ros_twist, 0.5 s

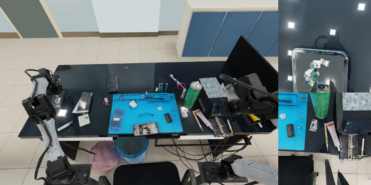R 213 -345 290, 52 2 -86, 5 -100 1, 28. L 537 637 28, 31 14 -94, 10 -99 -11, 13. Camera -126 17 821, 64 1 -77, -1 -100 -2

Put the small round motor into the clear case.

right_twist: {linear: {x: 0.000, y: 0.000, z: 0.000}, angular: {x: 0.00, y: 0.00, z: 0.00}}
right_gripper: {position: 0.028}
left_twist: {linear: {x: 0.001, y: 0.003, z: 0.000}, angular: {x: 0.01, y: 0.00, z: 0.00}}
left_gripper: {position: 0.028}
